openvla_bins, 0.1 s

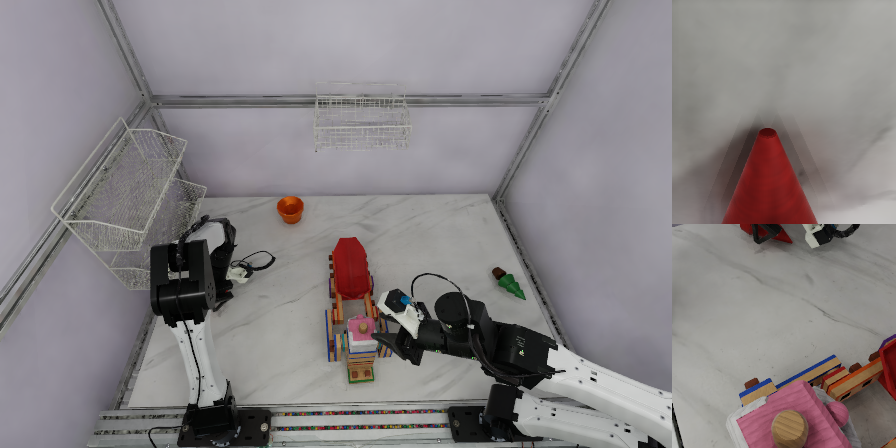R 92 210 665, -79 5 62, 43 -68 59, 44. L -365 211 937, -37 79 49, 61 61 -51, 83. Camera 878, 0 -65 -76

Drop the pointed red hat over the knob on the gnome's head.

128 128 128 128 128 128 120 128 128 128 128 128 128 226
